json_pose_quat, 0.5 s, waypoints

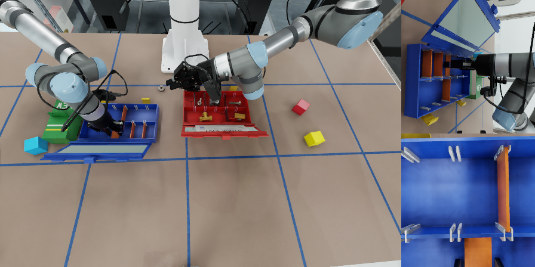R 474 -318 16, 0 0 -100, 4 100 0, 43. L 381 -51 217, -1 -91 -42, 0 -42 91, 25. Camera 803 7 704, -41 7 -91, 5 100 5
{"right": {"position": [0.474, -0.318, 0.016], "rotation": [0.001, -0.020, -1.000, 0.000], "gripper": 0.043}, "left": {"position": [0.381, -0.051, 0.217], "rotation": [0.537, 0.844, -0.004, -0.003], "gripper": 0.025}}

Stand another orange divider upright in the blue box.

{"right": {"position": [0.474, -0.318, 0.017], "gripper": 0.003}, "left": {"position": [0.381, -0.050, 0.217], "rotation": [0.536, 0.844, -0.004, -0.003], "gripper": 0.024}}
